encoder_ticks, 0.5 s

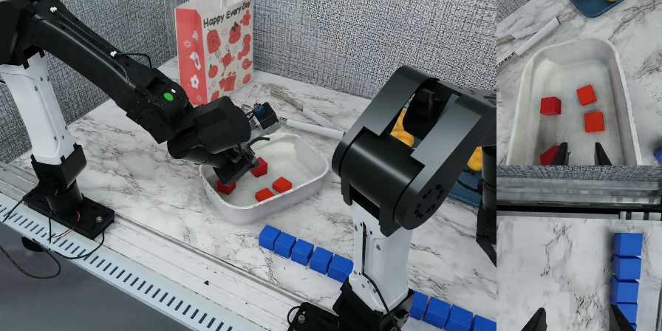R joints -26 78 57 -60 16 61, 206 -459 127, 1 -32 -95, -100 -2 -1, 48. L joints -76 88 53 -22 -41 -25, 194 -16 139, 75 -24 -62, -50 -82 -28, 22. Camera -366 -326 658, 67 38 -64, 49 -87 0
1748,2939,2700,1366,2231,2739,48,1182,3051,2656,1798,1577,1769,22

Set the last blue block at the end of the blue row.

1748,2945,2714,1352,2246,2754,48,1184,3044,2655,1794,1578,1769,22
